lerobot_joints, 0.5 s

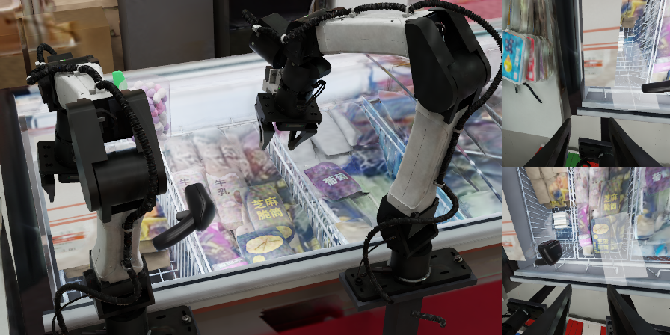R joints 27 80 63 -56 -2 30, 260 -92 556, 23 16 -96, -4 -98 -17, 49. L joints 5 66 53 -63 -8 8, 222 274 556, 22 16 -96, -1 -99 -17, 50. Camera -874 312 1351, 78 -25 -58, -30 -95 0
{"right_j1.pos": 26.9, "right_j2.pos": 80.3, "right_j3.pos": 62.6, "right_j4.pos": -56.3, "right_j5.pos": -2.3, "right_j6.pos": 30.5, "right_grip.pos": 52, "left_j1.pos": 5.2, "left_j2.pos": 66.3, "left_j3.pos": 52.9, "left_j4.pos": -62.5, "left_j5.pos": -8.0, "left_j6.pos": 7.9, "left_grip.pos": 53}

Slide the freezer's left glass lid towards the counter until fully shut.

{"done": true}
